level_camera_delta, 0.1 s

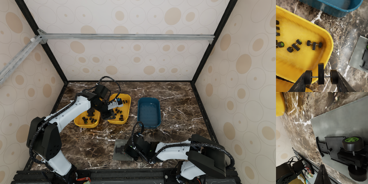R -76 820 244, -71 68 18, 64 73 -25, 0. L -148 736 439, 41 90 13, 37 -3 -93, 50. Camera 866, 1 76 65, 100 -2 0

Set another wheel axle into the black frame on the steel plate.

L505512434507517485495
